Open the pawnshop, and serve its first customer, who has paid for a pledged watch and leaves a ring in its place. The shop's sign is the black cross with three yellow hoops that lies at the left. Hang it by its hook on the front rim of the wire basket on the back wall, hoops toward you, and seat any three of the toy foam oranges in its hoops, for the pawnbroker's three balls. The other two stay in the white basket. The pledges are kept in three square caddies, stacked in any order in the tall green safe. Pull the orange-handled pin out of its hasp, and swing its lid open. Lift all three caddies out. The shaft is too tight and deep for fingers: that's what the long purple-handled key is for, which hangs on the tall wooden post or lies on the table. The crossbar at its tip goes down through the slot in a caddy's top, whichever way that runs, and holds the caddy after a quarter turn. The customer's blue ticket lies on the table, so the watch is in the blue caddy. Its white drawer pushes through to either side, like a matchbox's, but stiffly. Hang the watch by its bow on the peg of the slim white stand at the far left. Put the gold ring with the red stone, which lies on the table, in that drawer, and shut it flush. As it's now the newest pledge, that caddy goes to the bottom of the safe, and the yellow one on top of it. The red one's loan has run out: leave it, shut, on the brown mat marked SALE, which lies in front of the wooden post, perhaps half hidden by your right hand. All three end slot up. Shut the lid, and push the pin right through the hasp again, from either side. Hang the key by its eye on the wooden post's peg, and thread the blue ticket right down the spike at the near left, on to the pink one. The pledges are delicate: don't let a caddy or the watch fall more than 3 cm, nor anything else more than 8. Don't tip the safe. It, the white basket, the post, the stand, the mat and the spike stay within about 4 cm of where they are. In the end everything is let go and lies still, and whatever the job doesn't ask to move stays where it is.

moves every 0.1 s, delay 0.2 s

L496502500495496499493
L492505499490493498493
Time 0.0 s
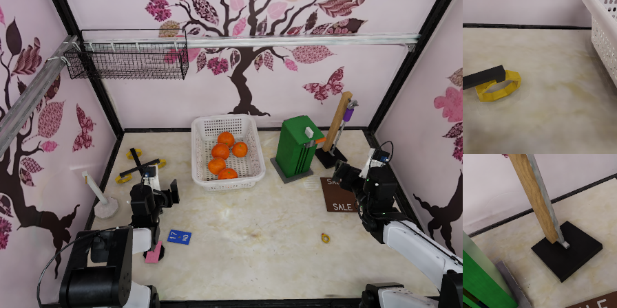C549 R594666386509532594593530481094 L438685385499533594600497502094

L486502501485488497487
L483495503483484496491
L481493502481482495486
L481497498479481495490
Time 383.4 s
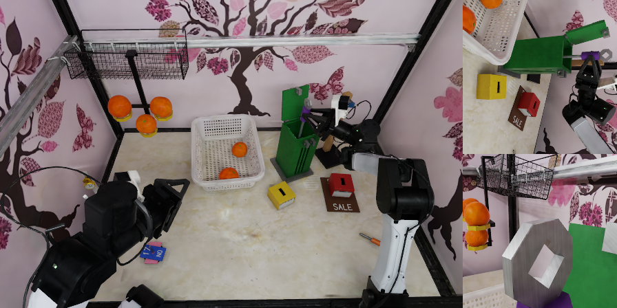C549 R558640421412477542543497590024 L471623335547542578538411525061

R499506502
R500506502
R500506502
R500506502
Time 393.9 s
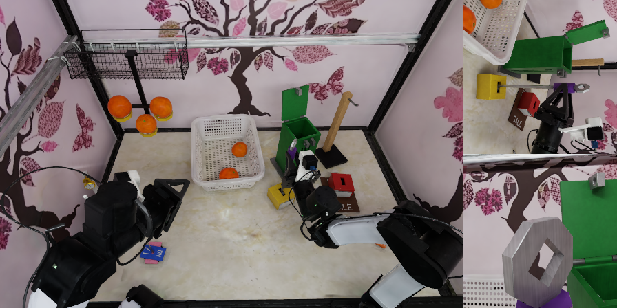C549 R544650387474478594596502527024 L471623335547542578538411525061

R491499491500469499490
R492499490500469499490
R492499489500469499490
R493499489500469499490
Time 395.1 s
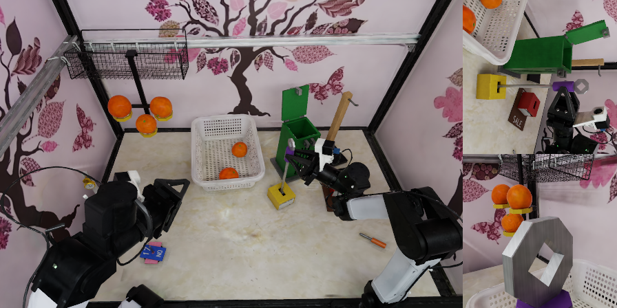C549 R541650386412480543544501590024 L471623335547542578538411525061

R498499497499492499490
R500499497499496500490
hold
R502499502
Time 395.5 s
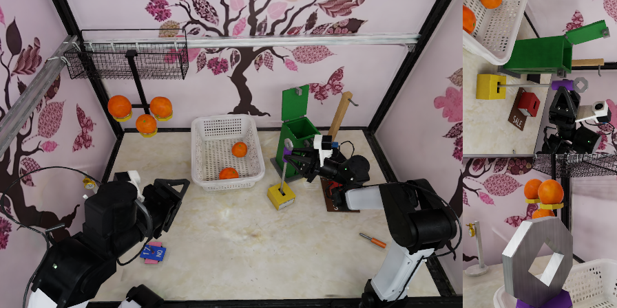C549 R540650385407482532532501595024 L471623335547542578538411525061

R502499503
R502499503
R501499503
R501499502
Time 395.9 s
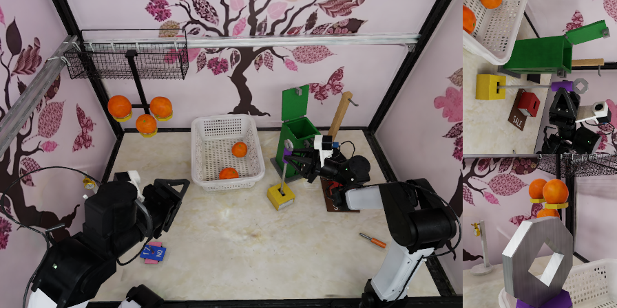C549 R540650385407482531531502595024 L471623335547542578538411525061

R501499502
hold
hold
R500496500502501500490
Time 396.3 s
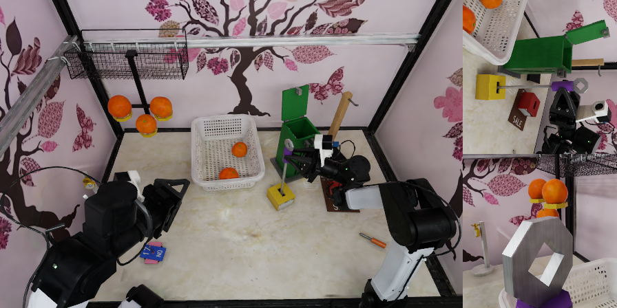C549 R540650386407482531531503595024 L471623335547542578538411525061

R501493499
R501489497504501500490
R501485496505501500490
R501481494506501500490
R501477493507501501490
R501478493507501501490
R501483494506501501490
R501484495506501500490
R501484495507501500490
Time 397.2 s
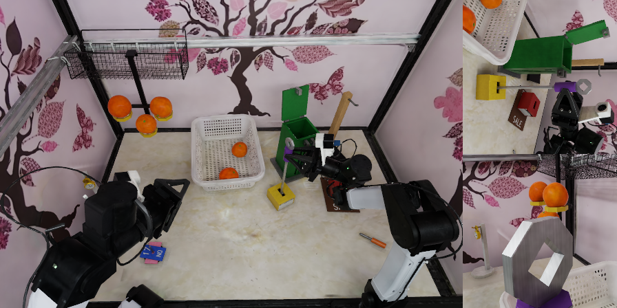C549 R540648385407482531531502595024 L471623335547542578538411525061

R501484495507501501490
R501483495507501501490
R501484495507501501490
R501487496506501500490
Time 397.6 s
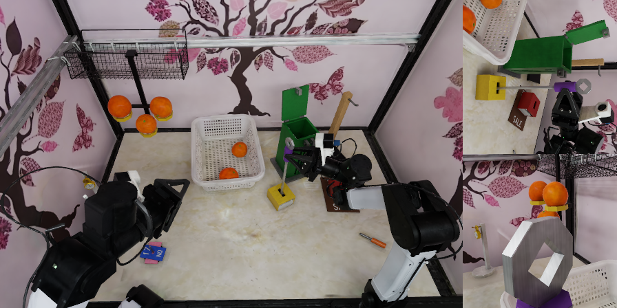C549 R540648385407482531531502595024 L471623335547542578538411525061

R501492498504501500490
R500497500503501500490
hold
hold
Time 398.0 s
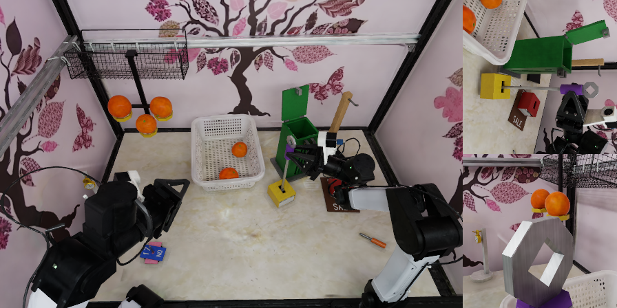C549 R541644384407480530531498595024 L471623335547542578538411525061

hold
hold
hold
hold
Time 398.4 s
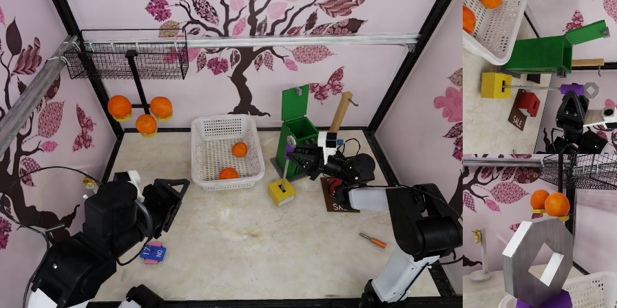C549 R541644384407480530531497595024 L471623335547542578538411525061

hold
R500502501
R500502501
R501490503497500501490
R502477505495500501490
R504456509493503502490
R506438509493506503490
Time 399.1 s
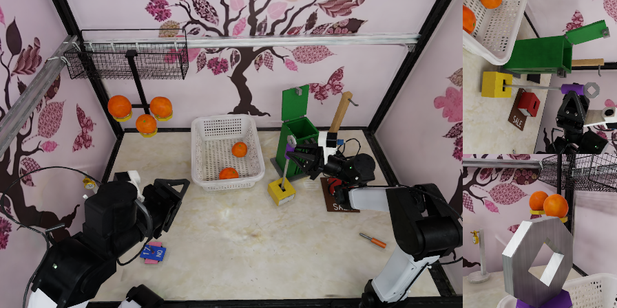C549 R541643385407480531532497595024 L471623335547542578538411525061

R507432508494513503490
R507437509494519502490
R506451510492524501490
R504461511492527500490
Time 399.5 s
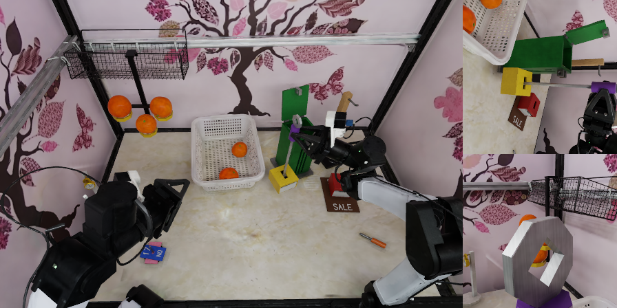C549 R543620386411476539541497591024 L471623335547542578538411525061

R504466511492528499490
R506466511493529499490
R508462510494530499490
R509459507496530499490
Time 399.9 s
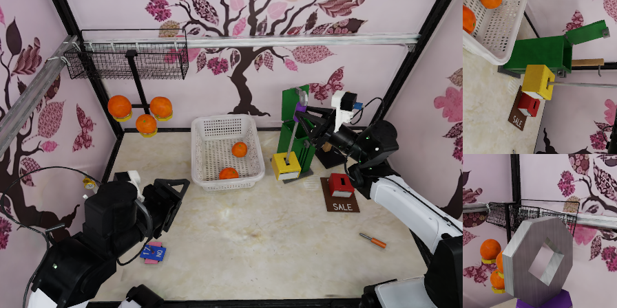C549 R543606388424476561563501578024 L471623335547542578538411525061

R511459506497530499490
R514459506499530499490
R517467511499530499490
R519473515500529500490
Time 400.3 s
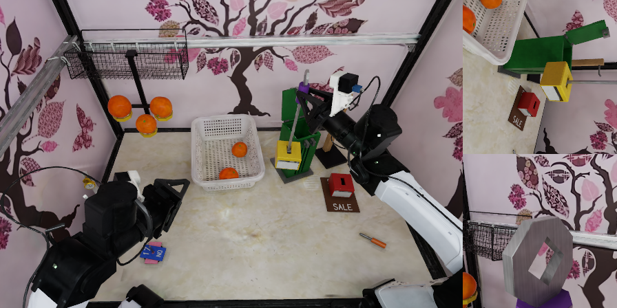C549 R543593390445478580582503557024 L471623335547542578538411525061

R519485524500529500490
R518496530499528499490
R517501533498528499490
R517498531499527500490
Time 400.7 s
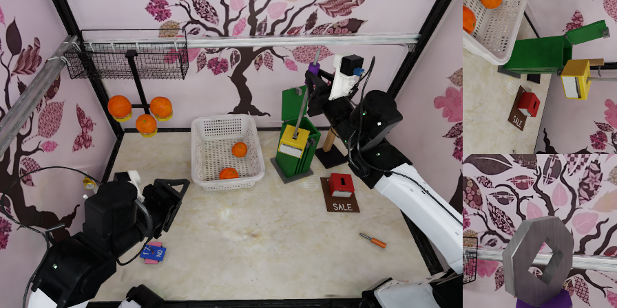C549 R548586396471477593595502530024 L471623335547542578538411525061

R518491527502526501490
R518488525503525501490
R518486524504525501490
R517485524505525501490
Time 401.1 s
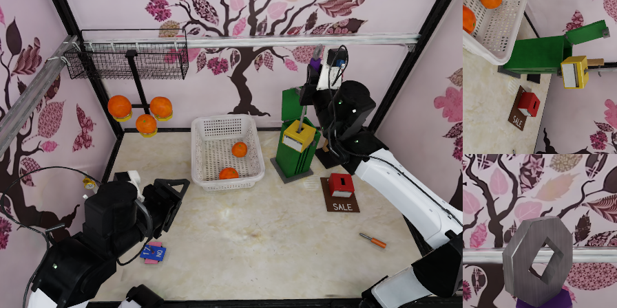C549 R553589408499482598600500501024 L471623335547542578538411525061

R516485524505525502490
R514486522504523501490
R510488514504517501490
R508492510504513501490
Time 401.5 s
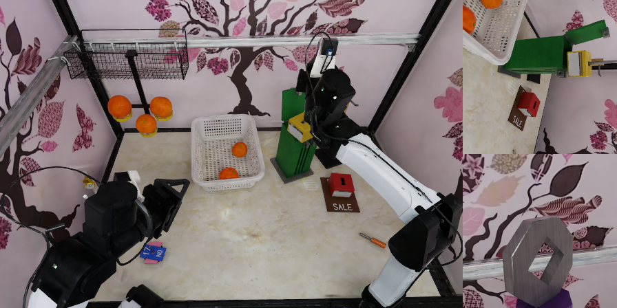C549 R558588418527481595596500473024 L471623335547542578538411525061

R507493508505510501490
R504493508505508502490
R501497505505503501490
R499500502504499501490
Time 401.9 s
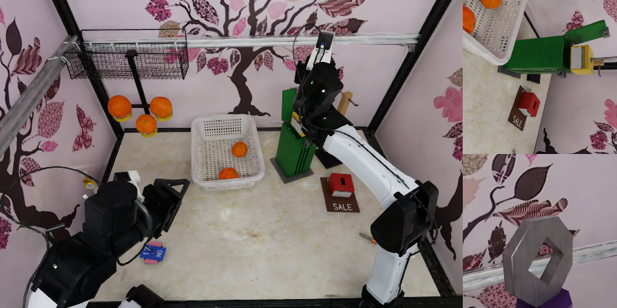C549 R561588421541480589591501458024 L471623335547542578538411525061

R498501500504497501490
R496505500504495500490
R495506500503495500490
R495503498504494500490
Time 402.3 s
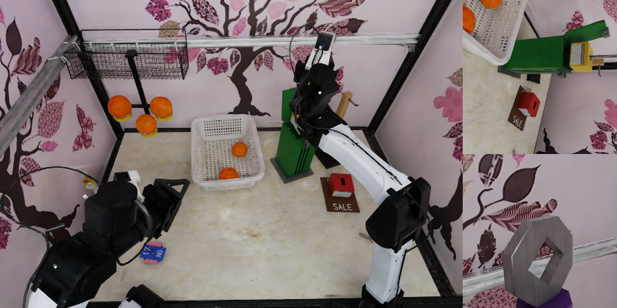C549 R562590422544479587589503455024 L471623335547542578538411525061

R497495496505494501490
R497490495505494501490
R497488495504494500490
R497488495504494500490
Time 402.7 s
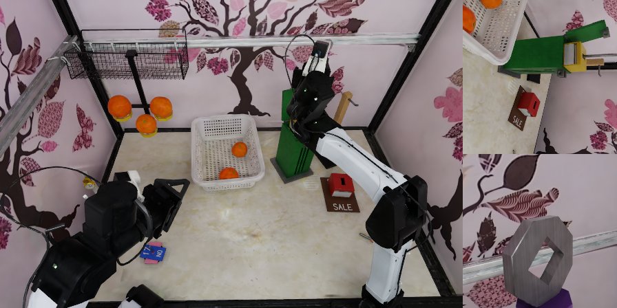C549 R561594423544480587589502455024 L471623335547542578538411525061

R497488495504494500490
R497488495504494500490
R497488496504495500490
R498490498503496500490
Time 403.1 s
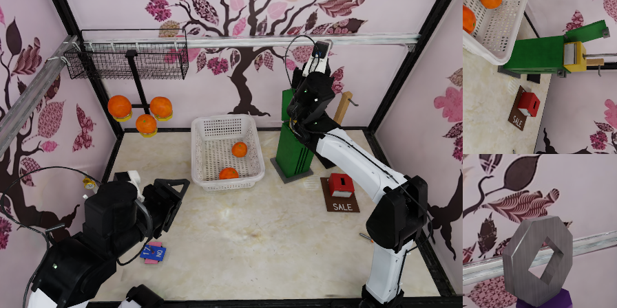C549 R561594422543479588590503456024 L471623335547542578538411525061

R498494499502497500490
R499498500
hold
hold
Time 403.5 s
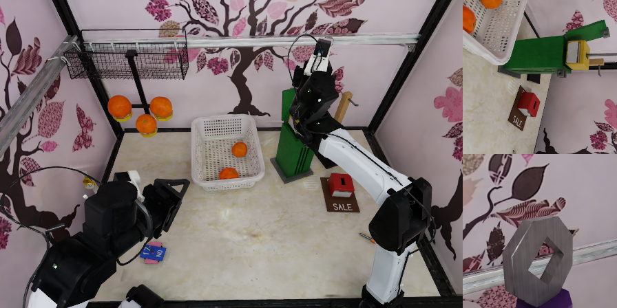C549 R560591421540477589592503460024 L471623335547542578538411525061

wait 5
R499505503499500500490
R497510507498500499490
R495517510497500499490
R493523514495500498490
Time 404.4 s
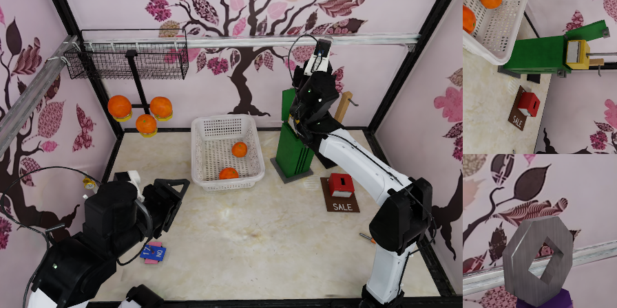C549 R560591421540476589592504460024 L471623335547542578538411525061

R493533513496501498490
R494542512497502498490
R494554511497502498490
R496556508498502499490
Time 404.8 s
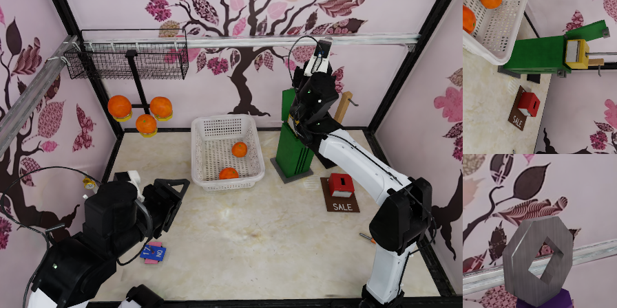C549 R560595422540477589592504460024 L471623335547542578538411525061

R497554505
R498552503501503500490
R499550503501503501490
R498548503501504501490
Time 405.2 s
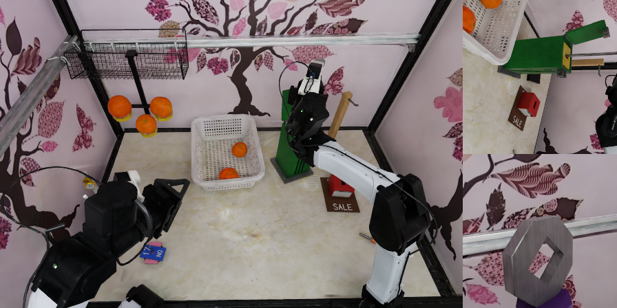C549 R560611422539478589592502460024 L471623335547542578538411525061

R497541504500503500490
R496539505
R495535505498502499490
R495531505498502498490
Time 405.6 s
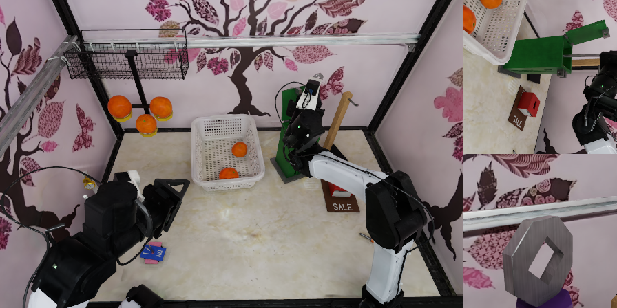C549 R561620422542477588591505458024 L471623335547542578538411525061

R494531506497501498490
R494531506496501498490
R493531507496501498490
R493531507496501497490
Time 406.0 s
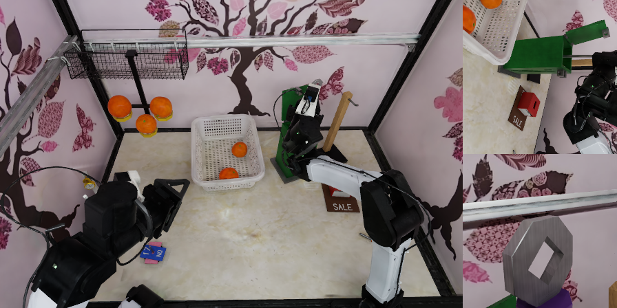C549 R561624421542476587590506458024 L471623335547542578538411525061

R493532507496501497490
R492532507495501497490
R492531507495501497490
R493528507495500497490
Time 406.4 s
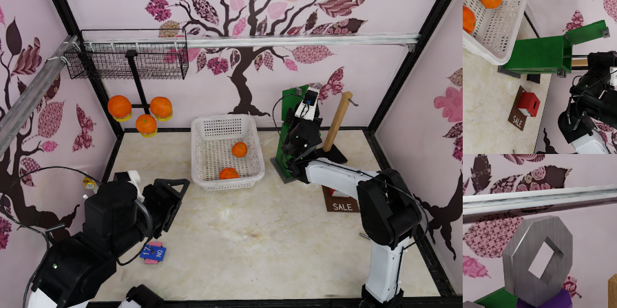C549 R561627421543476587590506457024 L471623335547542578538411525061

R493526506496500497490
R493524506496500497490
R492523507496500497490
R492523507495500497490
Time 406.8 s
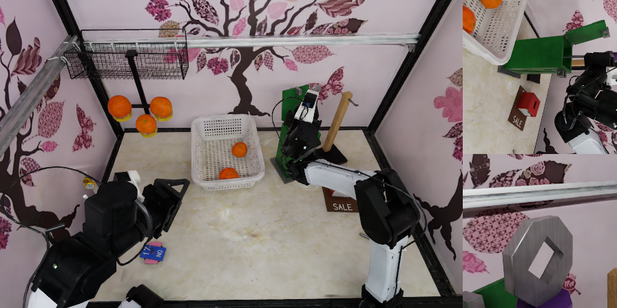C549 R561628421543476587590506457024 L471623335547542578538411525061

R492523507495500497490
R494520507495500497490
R496513504497501498490
R498504501
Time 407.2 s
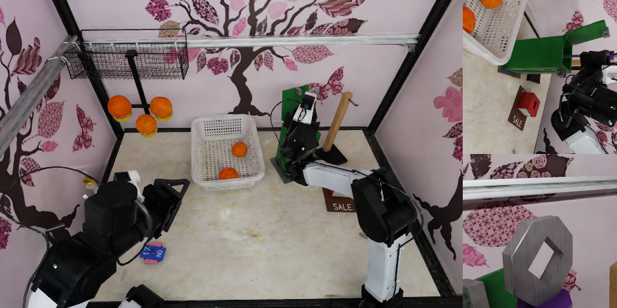C549 R560633423543478588590503457024 L471623335547542578538411525061

R498503501
R498504501
R498504501
R498503501
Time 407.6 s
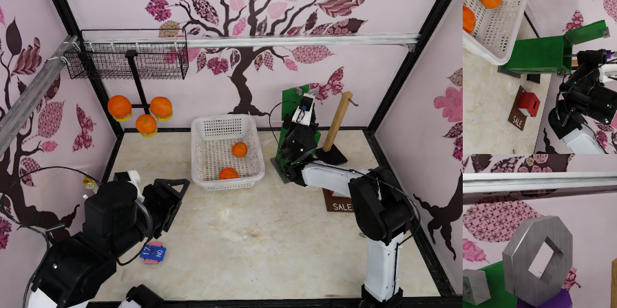C549 R560633423543477587590503457024 L471623335547542578538411525061

R499502501
hold
hold
hold
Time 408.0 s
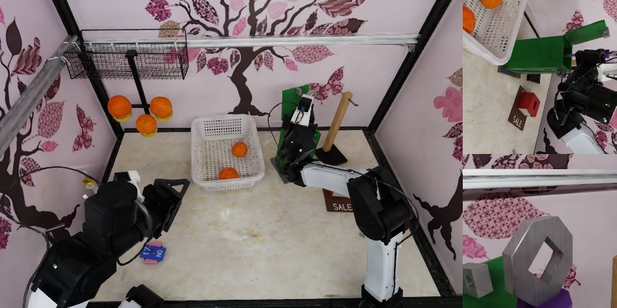C549 R560634423543478587590502456024 L471623335547542578538411525061

R499500502499494500490
R498500502500488500490
R497500502500480500490
R497499499501475501490
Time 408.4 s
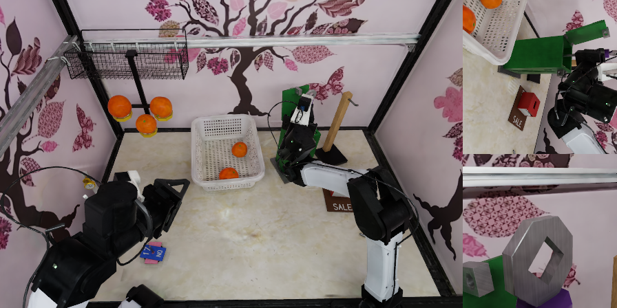C549 R559634424540478589591501459024 L471623335547542578538411525061

R499499499500472501490
R498499499500470501490
R498499498500469501490
R497499497500469501490
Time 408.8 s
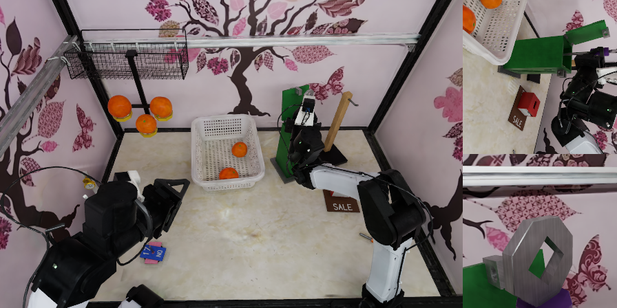C549 R559634424519478596598500481024 L471623335547542578538411525061

R496499495500468502490
R496499495500468502490
R496499494500468502490
R495499493500468502490
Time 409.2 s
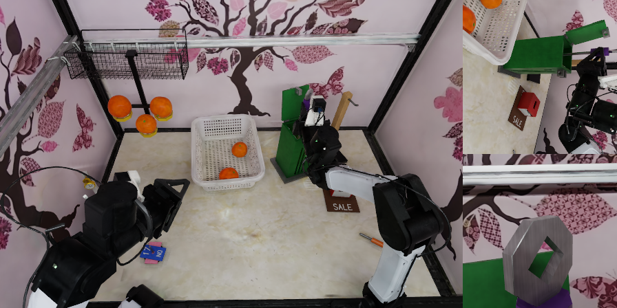C549 R559634425492479597600500508024 L471623335547542578538411525061

R495499491500469501490
R495499489500469501490
R494499489500469501490
R494499490500469501490
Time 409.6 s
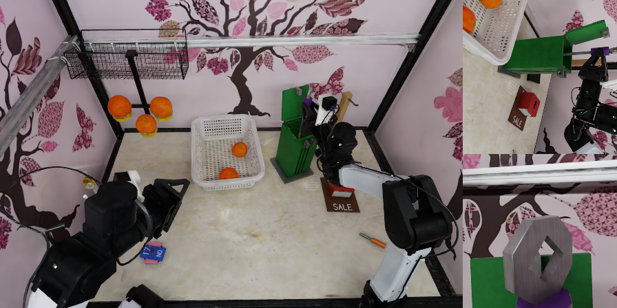C549 R559634425466479592594500535024 L471623335547542578538411525061

R494499491500468501490
R494499492500468501490
R495499491500469501490
R495499490500469501490
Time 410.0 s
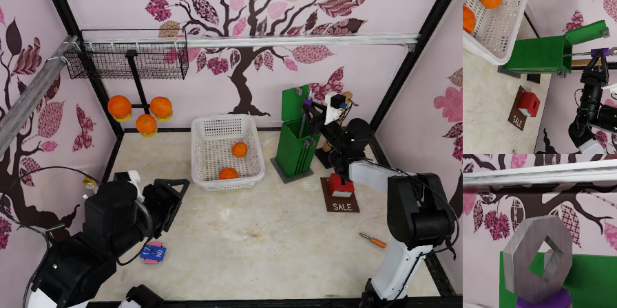C549 R559634425442479579581500559024 L471623335547542578538411525061

R496499490499469501490
R497499490499469501490
R499499492499473500490
R500499494499477500490
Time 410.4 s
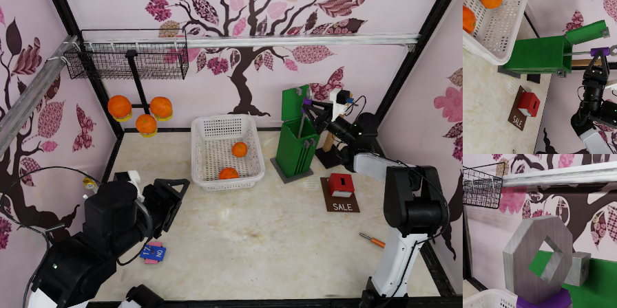C549 R559634425422478559560501580024 L471623335547542578538411525061

R500499493499485500490
R501499494500491500490
R502499494500496501490
R504499497
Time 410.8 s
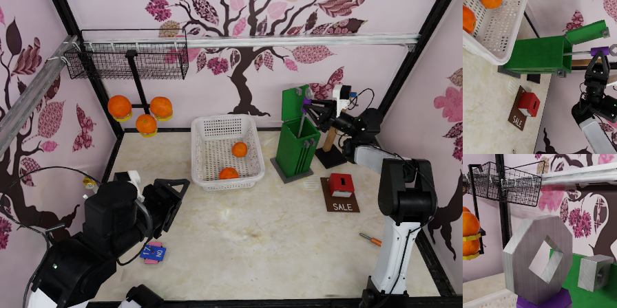C549 R558634424413479544545501590024 L471623335547542578538411525061

R504499499
R505500500
R505501501
R505501501
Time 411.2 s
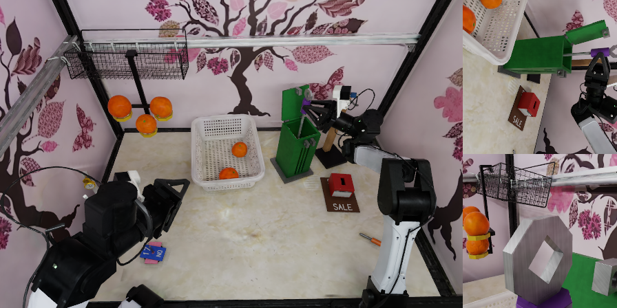C549 R558634423412478541542500591024 L471623335547542578538411525061

R504502501
R502502501
R501502501
R500502501
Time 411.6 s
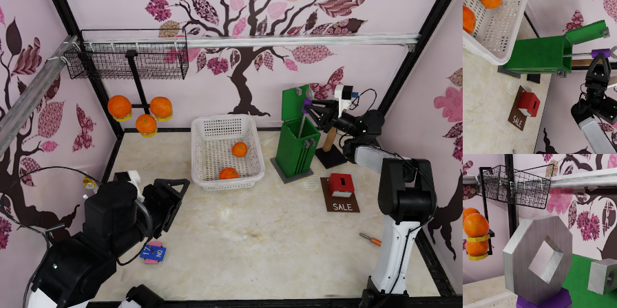C549 R559633423412478542543500590024 L471623335547542578538411525061

R500502501
R500502501
R500502501
R500502501
R500502501
R500502501
R500502501
R500499499
R500495498500500500490
R500492496501500500490
R500488494503500499490
R500483492504500499490
R500479490505500499490
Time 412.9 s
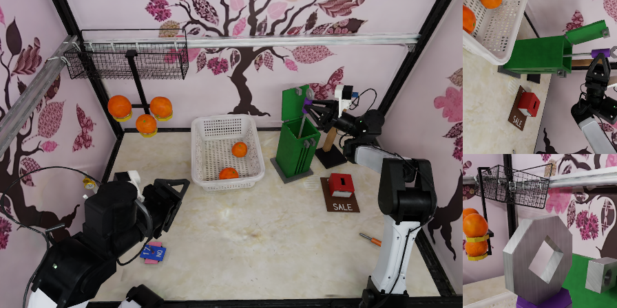C549 R559633424412478542543501590024 L471623335547542578538411525061

R500479490505500499490
R500479490505500499490
R499479490505500499490
R499479490506500499490
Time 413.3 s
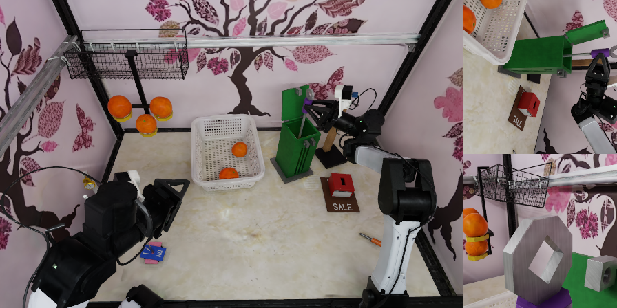C549 R559634424412478543543502590024 L471623335547542578538411525061

R499479490506500499490
R499478490506500499490
R500480490506500499490
R499484492505500500490
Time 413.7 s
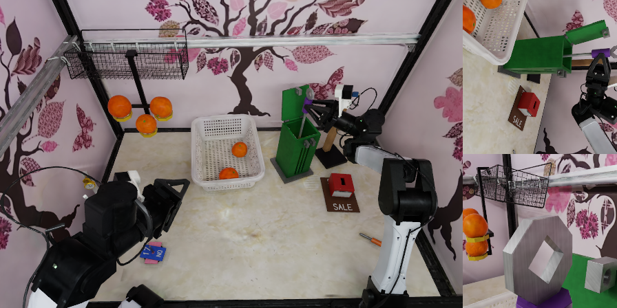C549 R559633423412478543543502590024 L471623335547542578538411525061

R500487494504500500490
R500491496503499500490
R500494497
R500497498
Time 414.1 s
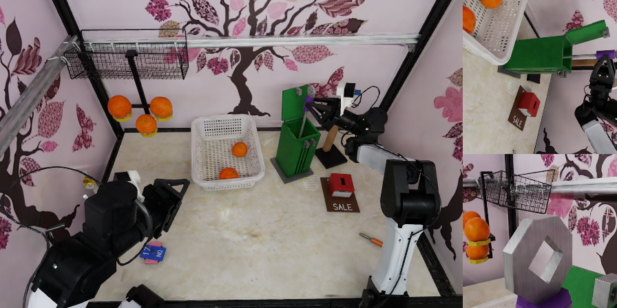C549 R559629422412477542543499590024 L471623335547542578538411525061

R500497499
R500497499
R500498500
hold
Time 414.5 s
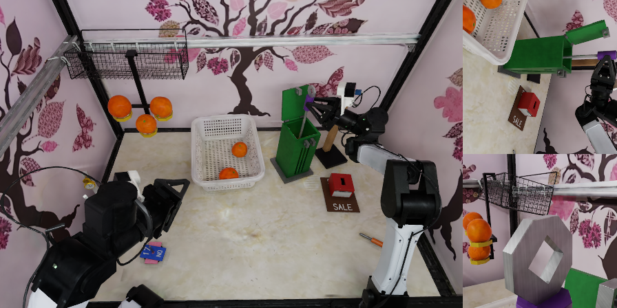C549 R559629421412477541543498590024 L471623335547542578538411525061

hold
hold
R500501502
R500504503
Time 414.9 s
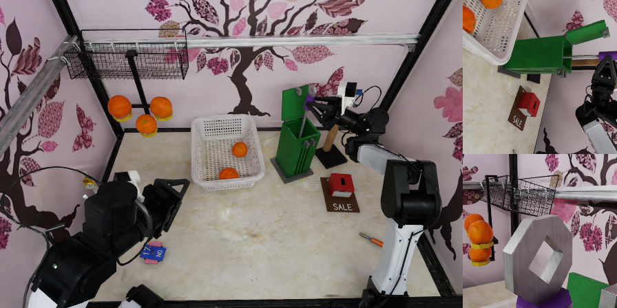C549 R559627421412476541542497590024 L471623335547542578538411525061

R500505503
R500505503
R500505503
R500505503
R500505502
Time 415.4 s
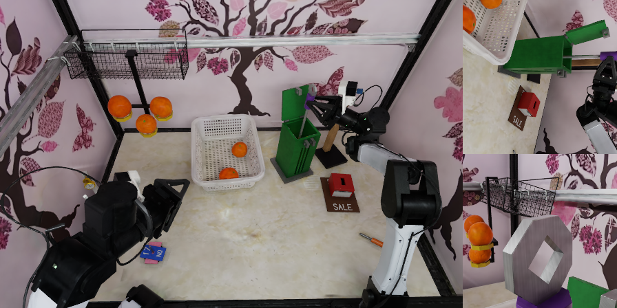C549 R559627421412476541543497590024 L471623335547542578538411525061

R500505502
R500504501
R500504501
R500490503498501500490
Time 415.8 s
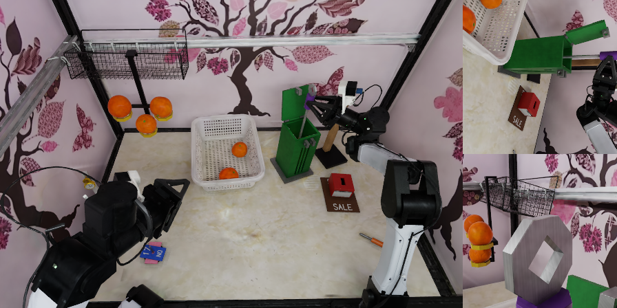C549 R559627421412476541543498590024 L471623335547542578538411525061

R500477504497501500490
R501454505497501501490
R501436503497501501490
R502423501
R503419500497502501490
